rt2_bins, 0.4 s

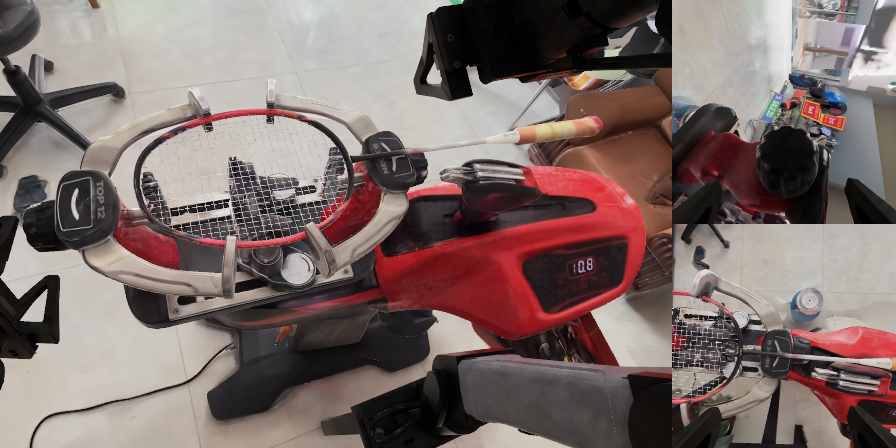R 278 -271 1232, 45 0 -89, 3 -100 1, 92. L 296 178 1033, 87 -39 -29, 31 -1 95, 92. Camera 47 -6 1479, 39 -30 -87, -34 -92 17

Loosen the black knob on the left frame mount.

0 128 128 128 128 128 128 0 128 128 128 128 128 128 0
